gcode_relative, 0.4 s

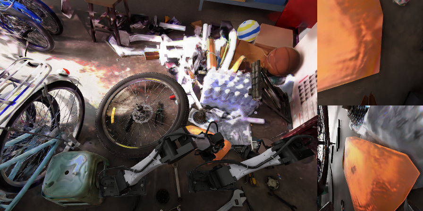R 193 -431 80, 64 63 -44, -7 -52 -85, 72. L 146 -247 77, -13 -26 -96, -92 -34 22, 0. Camera -113 42 1089, 54 -2 -84, -5 -100 -1

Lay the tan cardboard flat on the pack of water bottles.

T1 G91 G1 X-0.2 Y0.2 Z-5.7 A0.1 B0.1 C-0.3 S70.9
T2 G91 G1 X-1.1 Y-1.7 Z-9.4 A-0.1 B-0.1 C-0.2 S0.0
